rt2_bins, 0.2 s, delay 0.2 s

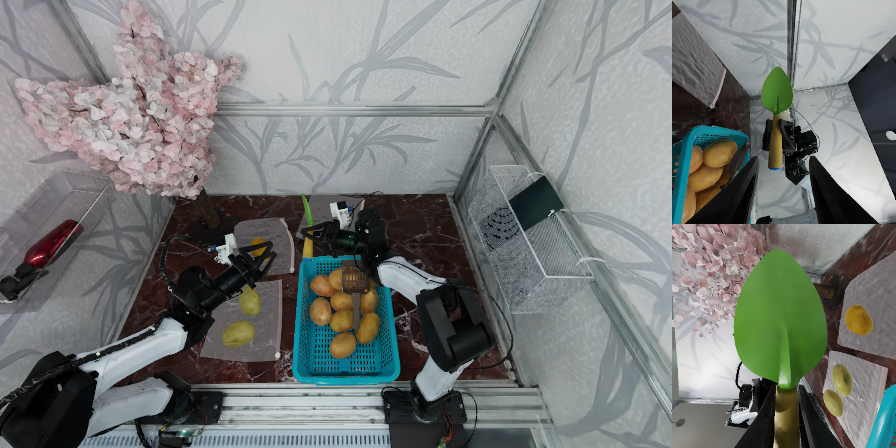R 367 -6 249, 28 96 -10, 12 -13 -98, 19. L 304 84 261, 70 -71 7, -13 -3 99, 50. Camera -121 -78 894, 63 -1 -78, 0 -100 1

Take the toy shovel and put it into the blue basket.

0 115 121 123 98 124 131 237 125 146 127 152 125 122 119
